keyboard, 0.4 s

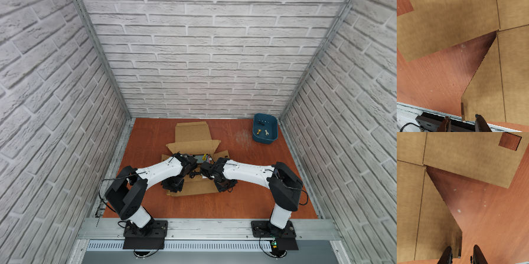R 168 831 316, 34 93 15, 86 -37 35, 22. L -144 824 292, -39 92 -6, 91 37 -20, 22. Camera 901, 1 78 63, 100 -1 0

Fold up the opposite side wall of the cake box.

R> a4 r10 w33 i2 e1 j6 L> a1 r20 w28 i1 q1 l4
